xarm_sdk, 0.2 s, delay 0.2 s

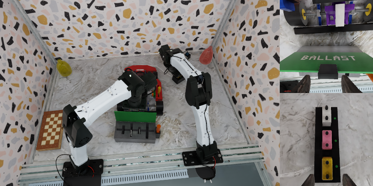R 498 -270 93, 27 -50 -82, -86 -51 2, 41. L 216 24 187, 10 3 -99, -15 -99 -5, 45. Camera -157 17 910, 54 -3 -84, -8 -100 -2
right.set_servo_cartesian([497.6, -270.3, 93.0, 178.5, -35.0, -58.7])
right.set_gripper_position(381)
left.set_servo_cartesian([216.4, 23.5, 187.0, -177.3, -5.4, -8.8])
left.set_gripper_position(418)

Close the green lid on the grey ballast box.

right.set_servo_cartesian([502.9, -273.2, 58.6, 179.4, -34.8, -59.2])
right.set_gripper_position(385)
left.set_servo_cartesian([217.2, 20.9, 176.7, -179.1, -7.1, -8.2])
left.set_gripper_position(406)
